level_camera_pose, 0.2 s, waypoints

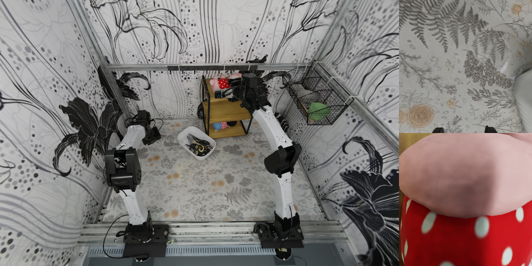R 155 505 744, -32 28 90, -9 -96 27, 61. L -261 758 585, 10 90 42, 87 -28 41, 30. Camera 893, 0 77 64, 100 1 0
R539626436468528590491404527061 L435690396510590542587472541030

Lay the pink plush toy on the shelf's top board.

R540623437468524592493403523033 L435690396510591541587472541029
